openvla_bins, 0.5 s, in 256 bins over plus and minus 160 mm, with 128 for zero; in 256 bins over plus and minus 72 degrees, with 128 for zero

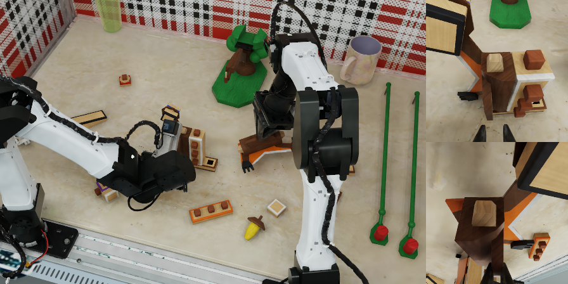R 111 -15 1098, -28 69 67, 25 73 -64, 8. L -85 37 1105, 27 -29 92, 95 23 -21, 18. Camera 952, 0 -64 -77

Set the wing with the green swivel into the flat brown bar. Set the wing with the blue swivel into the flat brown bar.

115 133 103 164 131 74 0 98 88 85 119 122 130 46
